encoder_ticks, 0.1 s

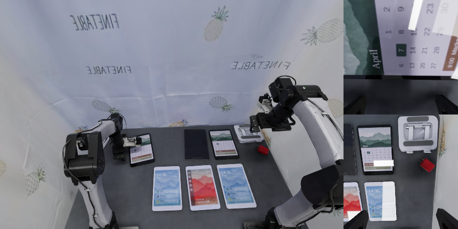R joints -3 94 102 -85 0 -3, 329 -324 248, 22 0 -98, 0 -100 0, 91. L joints 3 118 81 -51 1 82, 382 334 19, 3 1 -100, -98 -19 -3, 92. Camera -76 54 812, 67 0 -74, -3 -100 -3
2016,3115,3214,1080,2053,2016,91,2084,3386,2972,1465,2056,2979,92

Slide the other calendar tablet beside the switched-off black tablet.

2016,3115,3214,1080,2053,2016,92,2065,3423,3022,1437,2055,2959,92
